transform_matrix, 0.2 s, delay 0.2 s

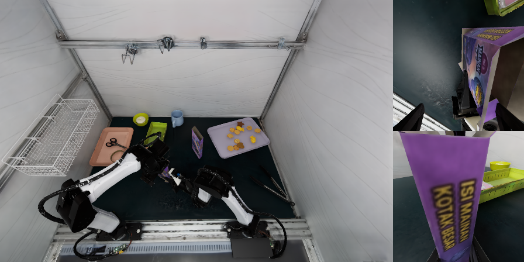R 263 98 47, 54 83 -13, 84 -54 -1, 27. L 231 133 145, 14 -6 -99, 82 -55 15, 88. Camera -125 -41 927, 63 -2 -78, -2 -100 1
right matrix: 0.075 0.840 0.537 0.263 0.103 -0.543 0.834 0.098 0.992 -0.008 -0.127 0.047; gripper: 0.027
left matrix: 0.551 0.823 0.138 0.231 0.834 -0.548 -0.064 0.133 0.023 0.150 -0.988 0.145; gripper: 0.088

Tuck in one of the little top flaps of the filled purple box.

right matrix: 0.078 0.839 0.538 0.263 0.101 -0.543 0.833 0.098 0.992 -0.011 -0.127 0.046; gripper: 0.021
left matrix: 0.557 0.824 0.109 0.224 0.831 -0.553 -0.061 0.142 0.010 0.124 -0.992 0.148
